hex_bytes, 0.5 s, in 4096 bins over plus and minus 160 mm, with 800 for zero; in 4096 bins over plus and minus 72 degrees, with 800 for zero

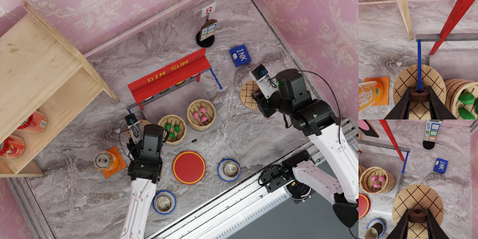R 247 925 251, -35 83 44, 78 0 62, 30. L -132 1023 138, -29 78 55, 89 1 46, 30. Camera 1144, 0 98 18, 100 0 0

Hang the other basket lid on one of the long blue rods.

800800800800800800D49805809811808801801D40
